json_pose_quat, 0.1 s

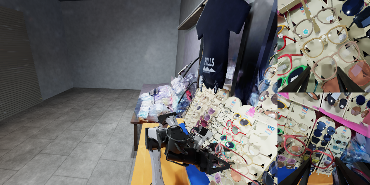R 211 -369 473, 99 -4 -10, 0 -90 44, 60. L 368 -166 330, 96 -23 17, -13 -86 -49, 64. Camera -38 -795 860, -12 95 -30, 99 12 0
{"right": {"position": [0.211, -0.369, 0.473], "rotation": [0.168, 0.725, 0.153, 0.651], "gripper": 0.060}, "left": {"position": [0.368, -0.166, 0.330], "rotation": [0.106, -0.600, 0.239, -0.756], "gripper": 0.064}}

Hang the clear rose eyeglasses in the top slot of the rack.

{"right": {"position": [0.211, -0.368, 0.473], "rotation": [0.167, 0.724, 0.153, 0.651], "gripper": 0.054}, "left": {"position": [0.360, -0.162, 0.337], "rotation": [0.092, -0.614, 0.243, -0.745], "gripper": 0.059}}
